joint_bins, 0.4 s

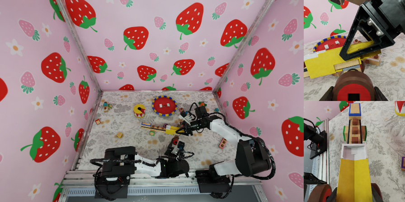R joints 13 83 51 -37 -60 -34, 244 -97 166, -3 88 -47, 85 -23 -48, 38. L joints -88 102 48 22 -67 -20, 166 -80 155, 93 -31 -21, -34 -93 -16, 51. Camera -114 86 904, 63 -2 -78, -2 -100 2

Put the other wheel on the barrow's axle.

128 128 128 128 128 128 0 134 131 127 139 133 137 28
